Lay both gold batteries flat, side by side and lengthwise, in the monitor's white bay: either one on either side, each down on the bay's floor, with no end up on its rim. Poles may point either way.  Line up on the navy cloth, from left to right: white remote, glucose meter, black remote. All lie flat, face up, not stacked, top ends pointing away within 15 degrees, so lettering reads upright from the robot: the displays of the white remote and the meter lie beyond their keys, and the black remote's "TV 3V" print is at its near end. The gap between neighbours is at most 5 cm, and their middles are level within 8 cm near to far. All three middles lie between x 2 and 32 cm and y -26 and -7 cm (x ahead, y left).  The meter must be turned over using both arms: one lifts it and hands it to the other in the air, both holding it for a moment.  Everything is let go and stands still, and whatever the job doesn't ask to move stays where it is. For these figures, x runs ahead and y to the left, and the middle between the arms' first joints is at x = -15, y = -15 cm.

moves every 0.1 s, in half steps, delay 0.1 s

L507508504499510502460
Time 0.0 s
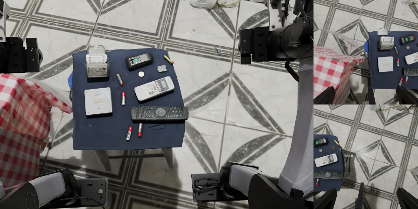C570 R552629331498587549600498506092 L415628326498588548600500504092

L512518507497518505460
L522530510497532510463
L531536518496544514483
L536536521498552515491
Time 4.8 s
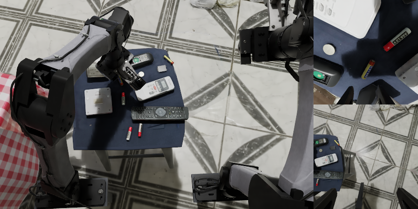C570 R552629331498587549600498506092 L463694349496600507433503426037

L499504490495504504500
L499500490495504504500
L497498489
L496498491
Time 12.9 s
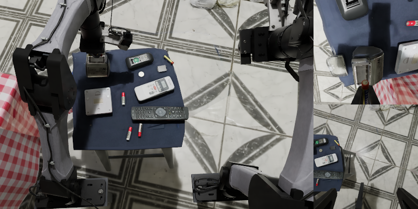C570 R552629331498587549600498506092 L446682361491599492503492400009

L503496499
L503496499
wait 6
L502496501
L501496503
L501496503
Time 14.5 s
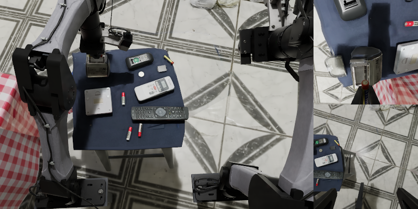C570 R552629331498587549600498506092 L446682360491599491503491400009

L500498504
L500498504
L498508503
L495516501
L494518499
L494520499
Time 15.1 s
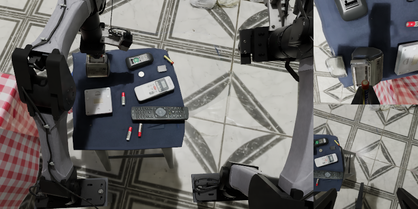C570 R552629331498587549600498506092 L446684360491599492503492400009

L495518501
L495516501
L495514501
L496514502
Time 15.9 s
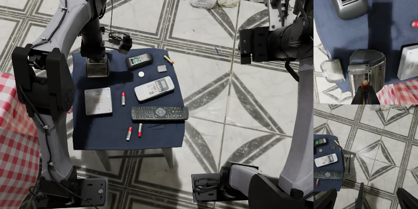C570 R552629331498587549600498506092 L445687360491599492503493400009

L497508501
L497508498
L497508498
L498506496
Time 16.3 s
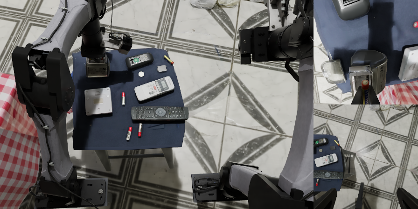C570 R552629331498587549600498506092 L445688360492599493503493400009

L497504498
hold
hold
hold
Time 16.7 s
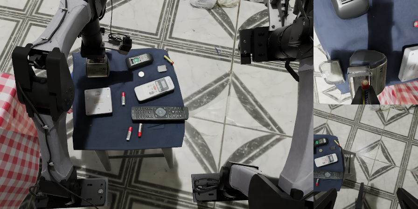C570 R552629331498587549600498506092 L445688360491599492503493400009

hold
hold
L500500500499500502514
L500500500499500502511
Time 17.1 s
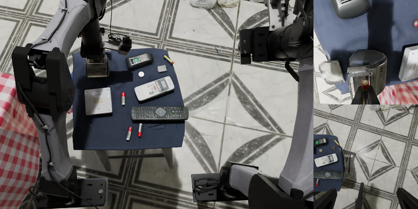C570 R552629331498587549600498506092 L445688360491599492503493400010

L500500500499500502508
hold
hold
hold
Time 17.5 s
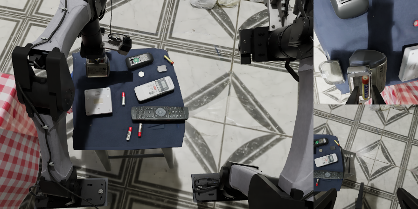C570 R552629331498587549600498506092 L445688360491599492503493400020

hold
hold
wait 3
L498504496
L498504496
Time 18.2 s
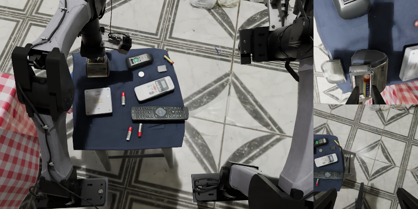C570 R552629331498587549600498506092 L445688360492599493503493400020

L498504496
L499504497
L499504497
L498504499
L500504500
L501504498
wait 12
L500486500501500498500
L500468500505500499500
L516434505514506496500
L532402509521514496500
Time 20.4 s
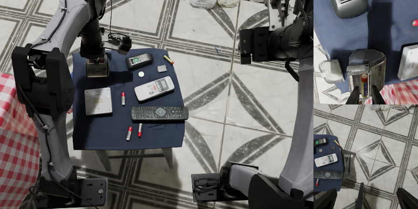C570 R552629331498587549600498506092 L445687360491599492503492400020

L559412513524524495500
L581432512524534495500
L579456506519536495500
L578472513517538494500
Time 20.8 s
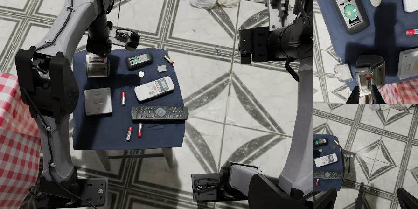C570 R552629331498587549600498506092 L455682360492600498491497400020

L579480523520538493500
L575484530523536492500
L586492536523538492500
L591500538521540491500
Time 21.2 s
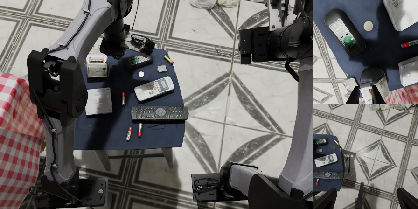C570 R552629331498587549600498506092 L466681360494600503475501403020

L584504539518538492500
L587514537517540494500
L591516534516540493500
L588510532516538493500
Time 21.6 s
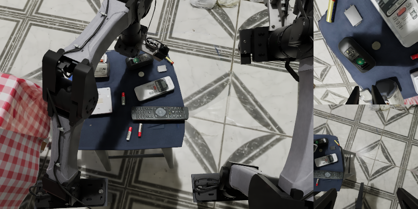C570 R552629331498587549600498506092 L478685363496600508459505409020

L594510533518540492500
L590508531517540491500
L586508531517538491500
L565504528514528492500
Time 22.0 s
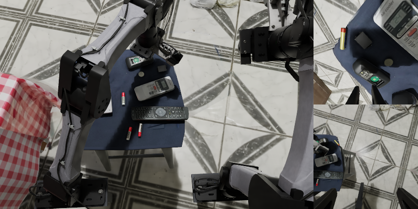C570 R552629331498587549600498506092 L491688365499599512444509418020

L553508524511524493500
L546508524510520494500
L549510523508520493500
L546510520508518493500
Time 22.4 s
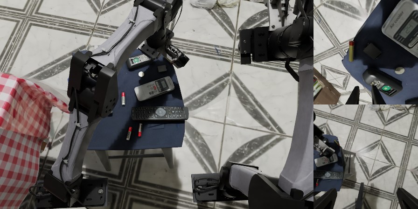C570 R552629331498587549600498506092 L496691366500599514438511423020

L540508514508518493500
L536504514508516493500
L537502516508514493500
L537506516507514492500
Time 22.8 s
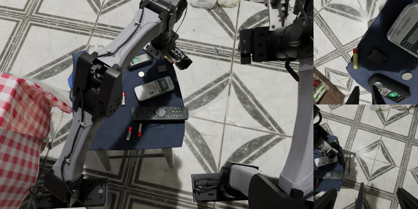C570 R552629331498587549600498506092 L498692366501599514434511426020

L538506515506514494500
L532502512506512494500
L529496510506510494500
L522494506506510494500
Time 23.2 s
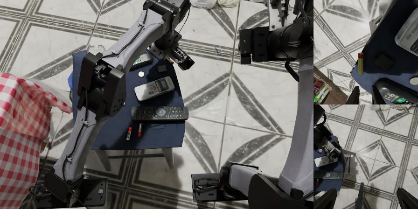C570 R552629331498587549600498506092 L501694367501599515432512427020

L519494507506508494500
L518494506506508494500
L519494507506508494500
L518494506503506495500
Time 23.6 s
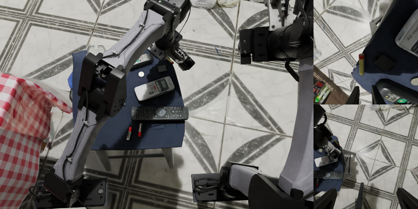C570 R552629331498587549600498506092 L501694368502599515431513429020

L514494504503504495500
L510494503
L507494504
L504496500
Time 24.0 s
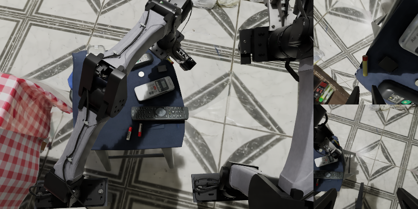C570 R552629331498587549600498506092 L503694368504599517430514430020

L503496499
L500496500
hold
hold
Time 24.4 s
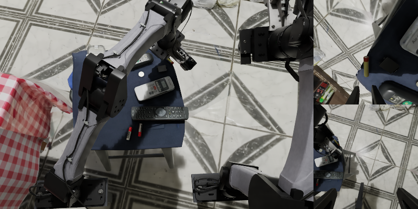C570 R552629331498587549600498506092 L503694368504599517430515430020

L499496502
L499496502
L499496502
hold
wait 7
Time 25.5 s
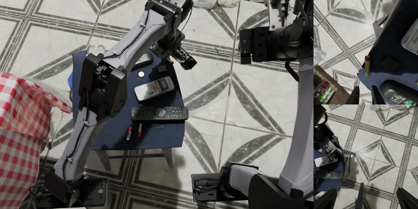C570 R552629331498587549600498506092 L503693368505598517430515430020

L498508499499500502508
L498516499499500502508
L500524500499500502505
L499528502
L499532502
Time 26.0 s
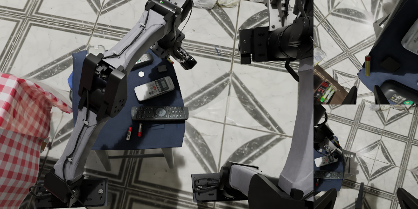C570 R552629331498587549600498506092 L504694369505598517430516430027

L499536502496500502500
L497538501
L497538501
L500540500
L500544500495502504500
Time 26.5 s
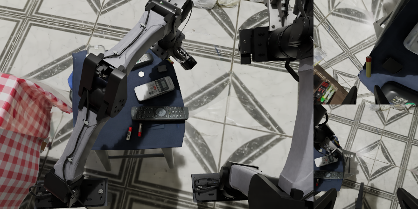C570 R552629331498587549600498506092 L504694369505598518430516430027

L498544499495502504500
L498542499495502504500
L498534499
L498532499
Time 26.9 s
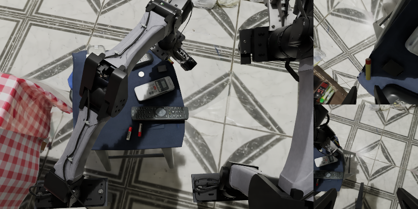C570 R552629331498587549600498506092 L504696369505598517430516430027

L498532499
L498532499
L497530498
L495524497
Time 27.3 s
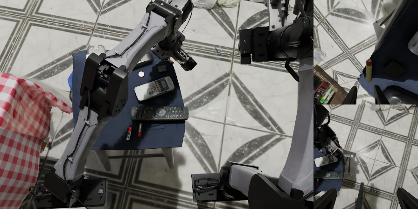C570 R552629331498587549600498506092 L504698369504599516430515431027

L497512498
hold
hold
hold
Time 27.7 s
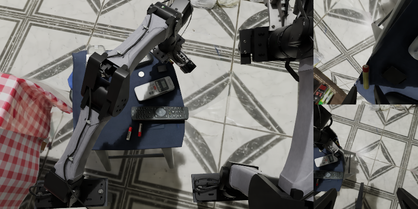C570 R552629331498587549600498506092 L504700369504599515429514431027

hold
L500500500
L500504500499498502500
L500508500
L499512502
L500510504
L501508505
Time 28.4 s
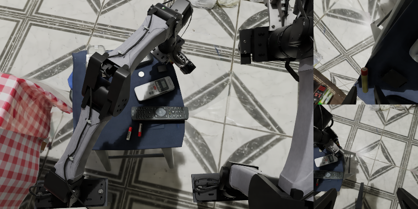C570 R552629331498587549600498506092 L504702369503599514429512431027

L501508505
L501508505
L501508505
L500512504
